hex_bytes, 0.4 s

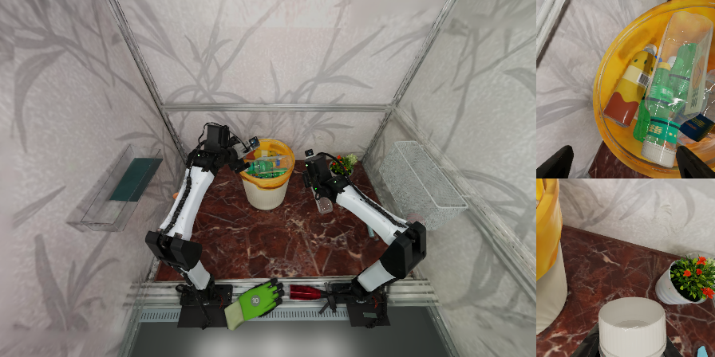R 203 623 552, 8 56 83, 95 -30 12, 37. L -91 520 557, 39 57 72, 44 57 -69, 82. Camera 888, 1 77 64, 100 -1 0

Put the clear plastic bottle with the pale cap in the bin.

9A56F8654851A1C4F0A887358F569781E7A265319C
